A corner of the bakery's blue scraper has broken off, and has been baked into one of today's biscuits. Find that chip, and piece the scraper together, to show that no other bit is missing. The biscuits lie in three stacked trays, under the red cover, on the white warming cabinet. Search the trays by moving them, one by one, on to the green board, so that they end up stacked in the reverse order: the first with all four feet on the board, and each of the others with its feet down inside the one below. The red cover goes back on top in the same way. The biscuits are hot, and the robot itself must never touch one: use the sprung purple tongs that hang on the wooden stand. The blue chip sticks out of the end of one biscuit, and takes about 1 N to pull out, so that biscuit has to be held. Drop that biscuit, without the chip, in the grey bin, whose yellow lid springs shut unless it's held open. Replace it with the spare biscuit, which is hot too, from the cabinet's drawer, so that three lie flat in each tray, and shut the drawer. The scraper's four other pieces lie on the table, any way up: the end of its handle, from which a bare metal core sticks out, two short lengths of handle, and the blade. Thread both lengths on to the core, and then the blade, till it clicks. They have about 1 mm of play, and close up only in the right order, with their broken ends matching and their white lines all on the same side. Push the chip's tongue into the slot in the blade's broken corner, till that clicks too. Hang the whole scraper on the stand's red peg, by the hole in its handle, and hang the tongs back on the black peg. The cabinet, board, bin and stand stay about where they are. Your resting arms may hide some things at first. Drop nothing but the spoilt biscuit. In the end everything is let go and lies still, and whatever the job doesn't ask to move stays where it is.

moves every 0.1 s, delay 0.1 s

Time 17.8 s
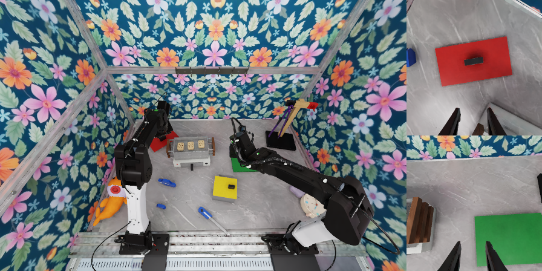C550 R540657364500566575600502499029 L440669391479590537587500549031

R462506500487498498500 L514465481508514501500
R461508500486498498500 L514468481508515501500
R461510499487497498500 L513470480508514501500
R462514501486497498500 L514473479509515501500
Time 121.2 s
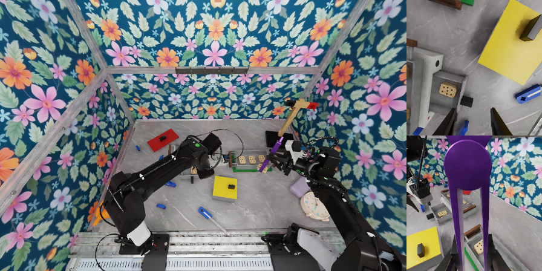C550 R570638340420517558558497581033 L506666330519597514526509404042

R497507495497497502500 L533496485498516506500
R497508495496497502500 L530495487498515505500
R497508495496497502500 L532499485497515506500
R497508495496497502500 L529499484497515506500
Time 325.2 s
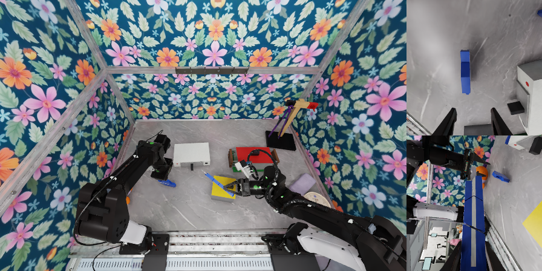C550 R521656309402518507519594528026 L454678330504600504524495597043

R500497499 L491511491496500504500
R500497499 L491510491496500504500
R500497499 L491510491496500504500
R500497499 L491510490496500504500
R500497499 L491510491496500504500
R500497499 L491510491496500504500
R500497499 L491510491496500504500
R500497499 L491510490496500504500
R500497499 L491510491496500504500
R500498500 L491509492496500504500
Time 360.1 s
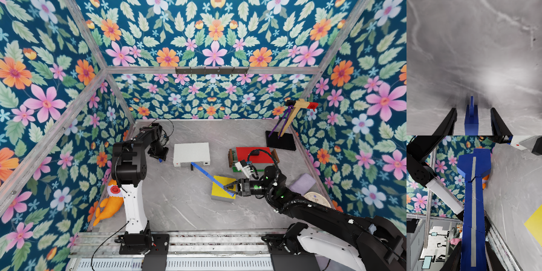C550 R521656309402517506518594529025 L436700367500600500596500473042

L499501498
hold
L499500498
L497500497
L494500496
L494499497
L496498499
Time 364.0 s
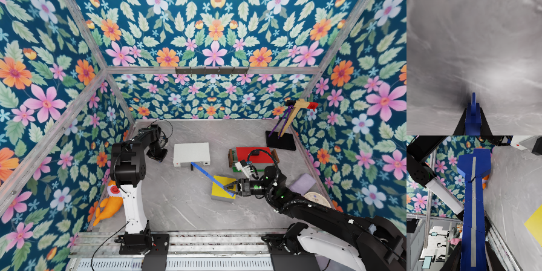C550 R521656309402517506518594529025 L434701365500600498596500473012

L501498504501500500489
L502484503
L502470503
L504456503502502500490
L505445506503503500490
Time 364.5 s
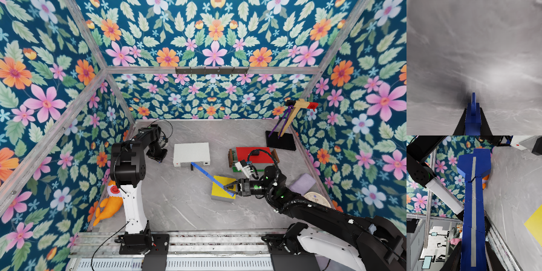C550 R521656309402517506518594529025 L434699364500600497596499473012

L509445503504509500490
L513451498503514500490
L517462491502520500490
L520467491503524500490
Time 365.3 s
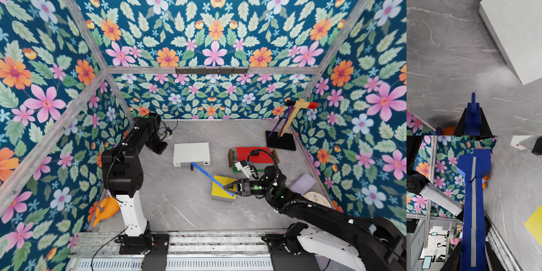C550 R521656309402517506518594529025 L440676363500600505584503445012

L522483492505528500490
L523483493505529500490
L524482494506529500490
L525482495507529500490
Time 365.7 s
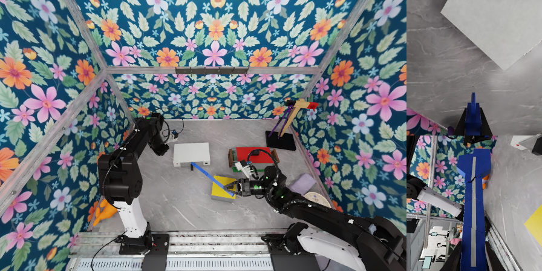C550 R521656309402517506518594529025 L445672359500600508567506426012

L525483494507529500490
L525483496507529500490
L525483497507529500490
L526484496507529500490
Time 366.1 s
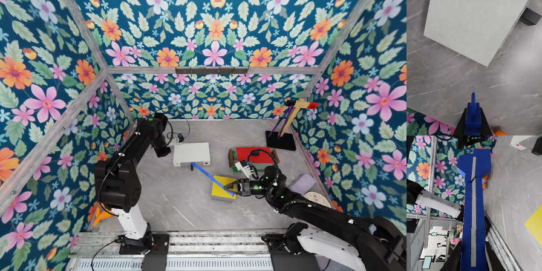C550 R521656309402517506518594529025 L450667356501599512544510411012

L526485495507529500490
L526484495508529500490
L527484496508529500490
L527484495508529500490
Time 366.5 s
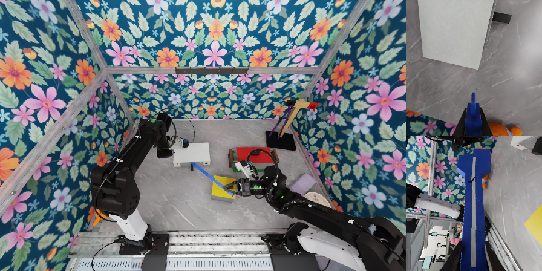C550 R521656309402517506518594529025 L456664353503599516519515403012

L528484495508529499490
L528485494508528499490
L529485494508528499490
L530485494508528499490
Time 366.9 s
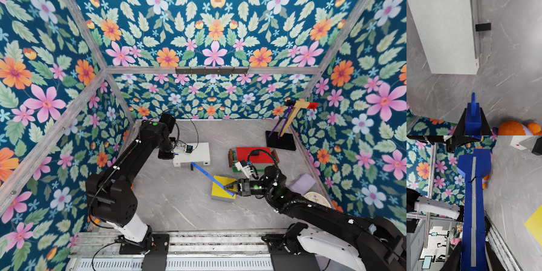C550 R521656309402517506518594529025 L461660350505598520493521402012

L531485493508529499490
L532485492508529499490
L533485490508528500490
L532486491508526499490
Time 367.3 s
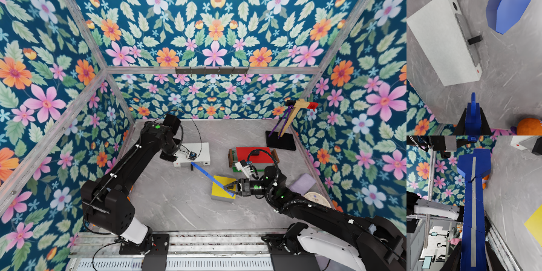C550 R521656309402517506518594529025 L468656347509597524467526409012

L526489493506521499490
L522491495505516498490
L521493496504513498490
L522493495504511498490
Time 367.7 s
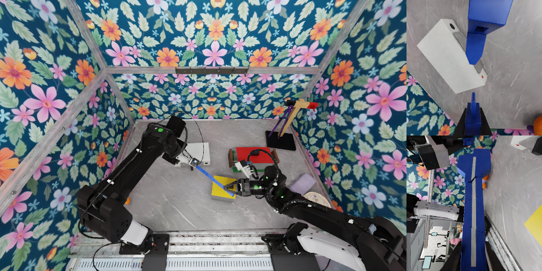C550 R521656309402517506518594529025 L473654344512596526450529418012

L520493496504510497490
L518493497504509497490
L517493498504508497490
L518493497504508497490
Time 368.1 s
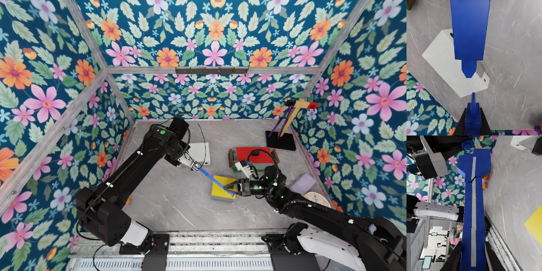C550 R521656309402517506518594529025 L476653342514595527443530423012

L517494497503507497490
L514494499503505497490
L512495501503504497490
L511495502502503497490
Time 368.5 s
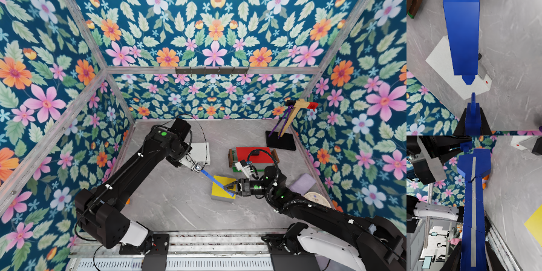C550 R521656309402517506518594529026 L478653340515595527440531426012

L510495502502503497490
L510495502502502497490
L510495502502502497490
L510495502502502497490
L510495502502502497490
L510495502502502497490
L509495502502502497490
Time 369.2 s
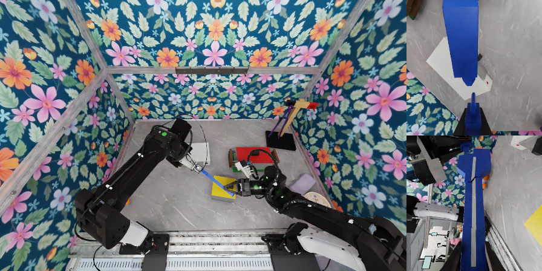C550 R521656309402517506518594529025 L479653340515595528439531427012

L508495502502502497490
L508495502502502497490
L508495502502502498490
L508495502502501498490
L508496502502501498490
L507495502502501498490
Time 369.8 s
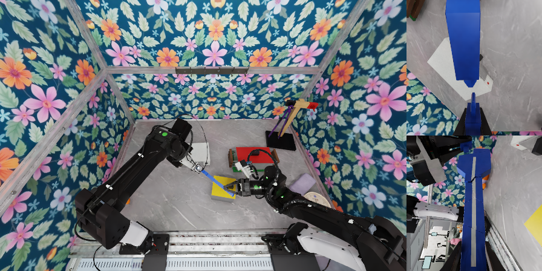C550 R521656309402517506518594529025 L479653340515595528439531428012

L506495503502501498490
L506496502
L506496502
L506496502
L506496502
L506496502
L505496502
L504496502
L504496502
L504496502
L504496502
L504496502
L504496501
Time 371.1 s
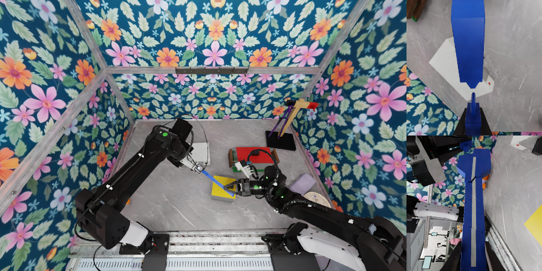C550 R521656309402517506518594529026 L480652341516594529438532428012

L504497501
L503497501
L503497501
L502497501
L502497501
L502498499498500496507
L503500498496499494500
L504502496495499492500
L504503494494499491500
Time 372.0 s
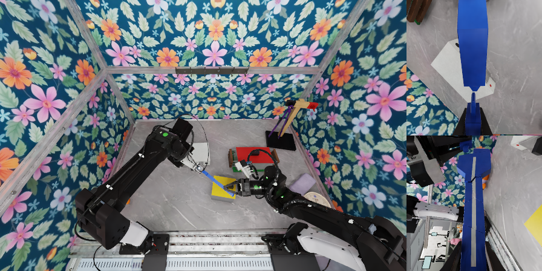C550 R521656309402517506518594529025 L481652340519594528438533429013

L503503495495498493500
L502503496496499495500
L501503497497499496500
L500503498497498497500
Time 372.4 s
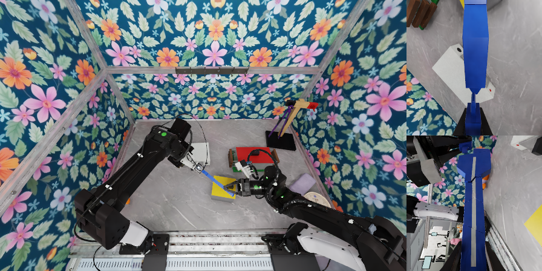C550 R521656309402517506518594529026 L482652339523594525440534428013

L499503498497498498500
L499503498498498498500
L499502498498498498500
L499503498498498498500
L499502499498498498500
L499503499497498498500
L499503499497498498500
L499503499497498499500
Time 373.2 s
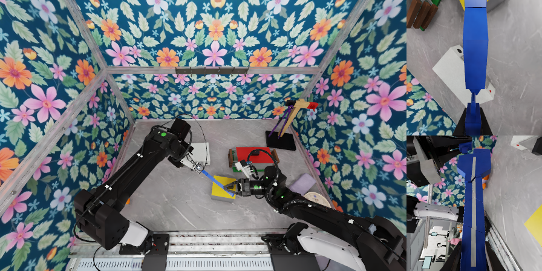C550 R521656309402517506518594529025 L482652339524594525440535428013

L499503499498498499500
L499503499498498499500
L499503499498498499500
L499503499498498499500
L499503499498498499500
L499503499
L499502499
L499502499
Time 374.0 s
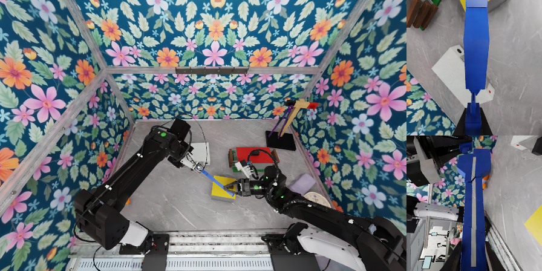C550 R521656309402517506518594529025 L482653339524594524441534427013

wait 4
L502500498
L504500497499501500500
L506500496
L507500495
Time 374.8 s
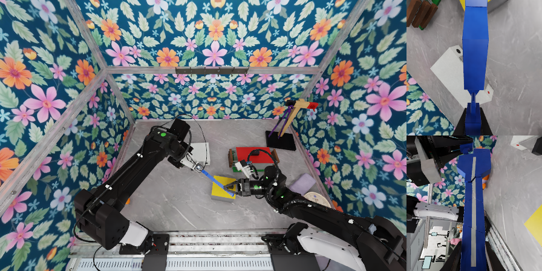C550 R521656309402517506518594529026 L482653339525594524442534426013

L507500495
L507501495
L507502495
L507502495
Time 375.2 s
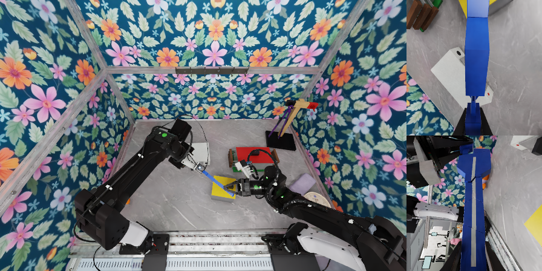C550 R521656309402517506518594529025 L483653338525594523443534425013

L507501495
L507499495
L505499496
L503499498
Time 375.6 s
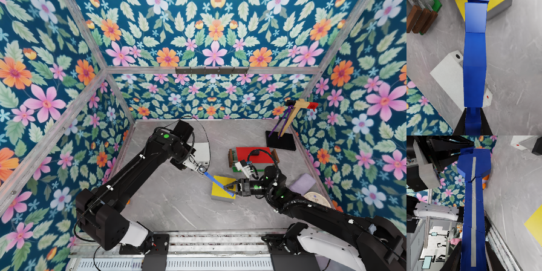C550 R521656309402517506518594529025 L485654337525594522442533425013

L501498499
L501498499
hold
hold
L501498500
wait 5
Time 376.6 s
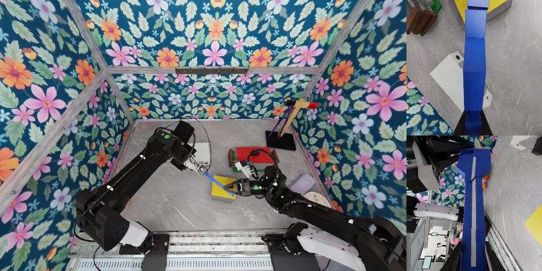C550 R521656309402517506518594529025 L485654336525594522442533425013

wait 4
L502499498500501499500
L505499496499501498500
L507499494499501497500
L509499493498501497500
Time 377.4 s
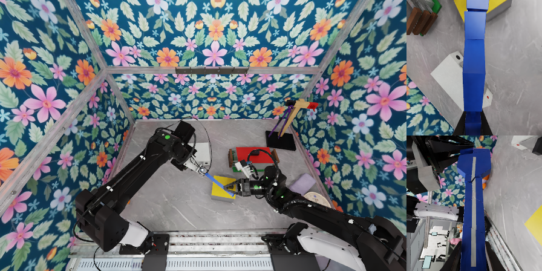C550 R521656308402517506518594529026 L486653336525594523442533426013

L511500491498501497500
L513501490498502497500
L514501489498502497500
L515501488497502496500
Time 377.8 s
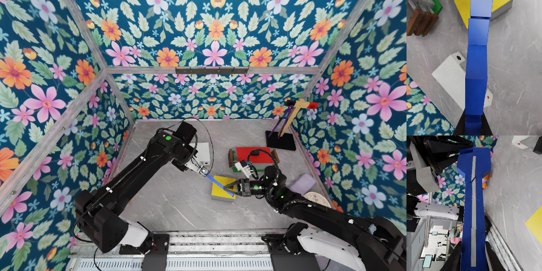C550 R521655308402517505517594529026 L487653335524594524442534426013

L514502489496502496500
L512502490496502496500
L511502491496502495500
L509502493497501496500
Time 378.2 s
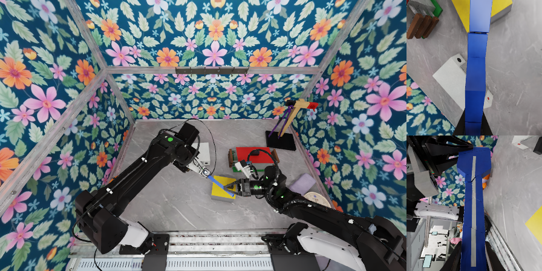C550 R521655308402517505517594529025 L488653334524594524441534426013

L505502495497501496500
L503502497497501497500
L501502499498500497500
L501502499498500497500
L499502501498500498500
L497502502
L495502503499500498500
L496502503
L497502502
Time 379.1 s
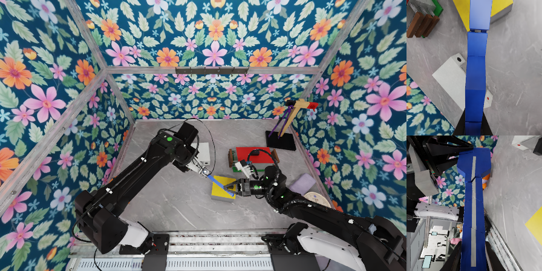C550 R521655308402516506517594529026 L488653335524594524442534426013

L497502502
L497502502
L497503502
L497502502
L497502502
L497502502
L497503502
L497502502
L497502501
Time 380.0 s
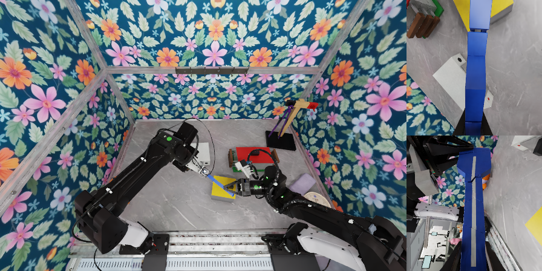C550 R521655309402516506518594530026 L488653335525594524442534426013

L497502501
L497502501
L497502501
L497502501
L497502501
L497502501
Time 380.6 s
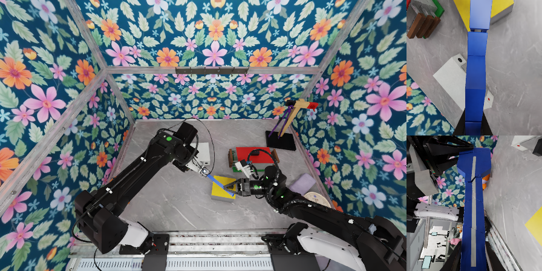C550 R521655309402517506518594529026 L488653335526594524442534426013

L497502501
L497501501
L497501501
L497501501
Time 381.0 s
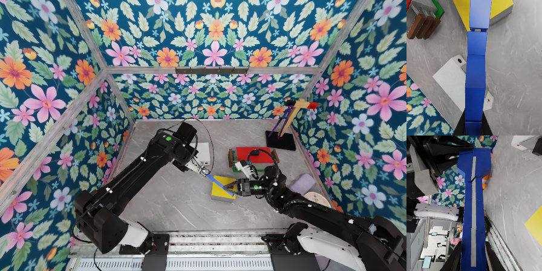C550 R521655309402517506518594529026 L488653335526594523442534426013

L497501501
L497501501
L497500501
L497500501
L497500501
L497500501
L497500501500499502526
L497500501500499502526
L499500499500500501516
R499496500 L502500497
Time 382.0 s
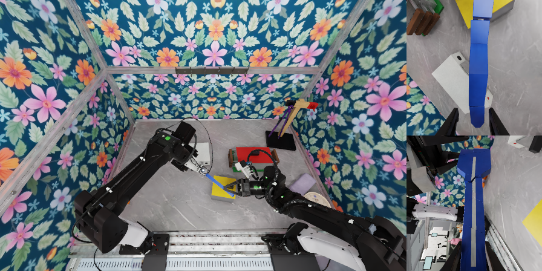C550 R521657308402518506519594527026 L486653336525594524443534425038

R499495500503500502490 L503500497
R499495500503500502490 L503500497
R499496501503500502490 L507501494496503496500
R500495501503500502490 L511502492493506492500
R500495500503500502490 L516503488490508488500
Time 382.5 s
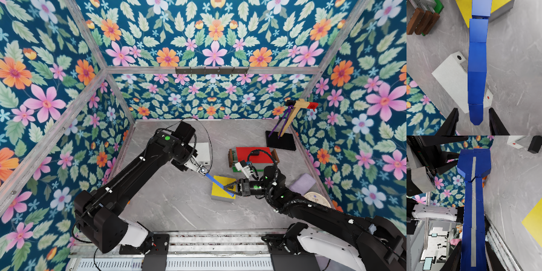C550 R521657309402519506520594527025 L486653336526594524443535425038

R500495500503500502490 L520505485487510485500
R499495500503499502490 L523506483486511484500
R499495500503500502490 L524508483484511484500
R499495500503500502490 L524511482483511484500
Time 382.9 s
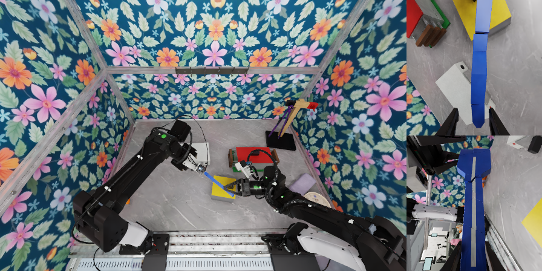C550 R521657309402519507520594527025 L489652335539591516443537427038

R499495500503500502490 L524511481482511483500
R500495500503499502490 L523509481483511484500
R500495500503499502490 L521508482485510485500
R500496499502499502490 L520507483486509487500
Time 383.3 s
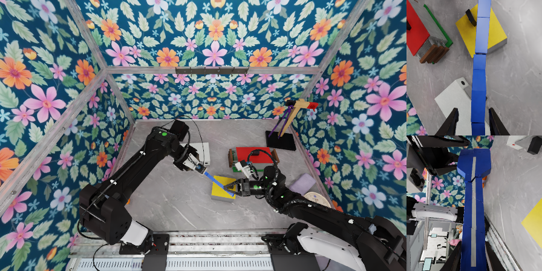C550 R521657309402519507520594527026 L493654333552585503443537427038

R499496499502499502490 L518507483486508487500
R499496499502499502490 L518507484486508488500
R499496499 L517507484486508488500
R500497499 L514507485488507491500
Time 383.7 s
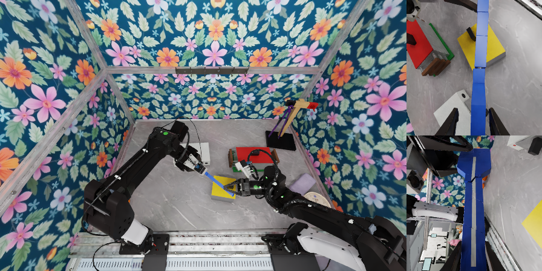C550 R521656309402518507519594528025 L496654331560580494442538428038

R500497499 L511505487490505493500
R500497499 L509505488491504495500
R500497499 L507505489491503497500
R500497499 L507506490491502498500
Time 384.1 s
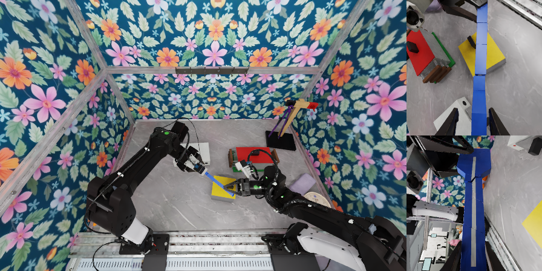C550 R521656309402518507519594528026 L498654330564576490442540429038

R500498499 L506507490492502498500
R500498499 L506506491492502498500
L506506491492502498500
L506506491492502498500
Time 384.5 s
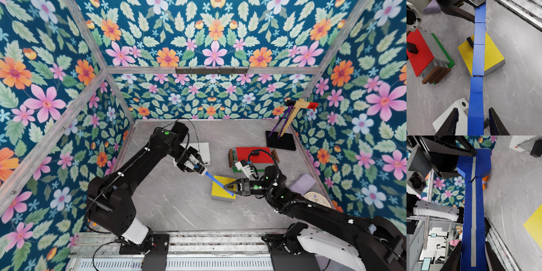C550 R521656309402517507518594529025 L498654329564576489442539429038

R500500498 L506506491492502498500
R500500498 L506506491492502498500
R500500498 L506506491492502499500
L506506491492502499500
L506505492494501499500
L506502493495501498500
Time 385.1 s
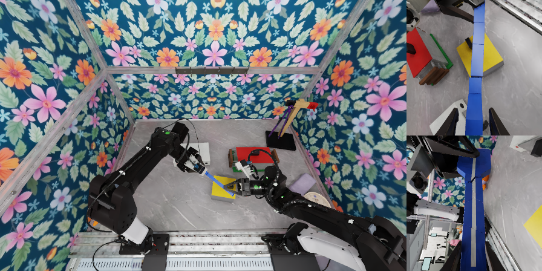C550 R521656309402517507518594529026 L498655329564575487442537428038

L506502493496502498500
L506502493496502498500
L505502493496501499500
L505502493496501499500
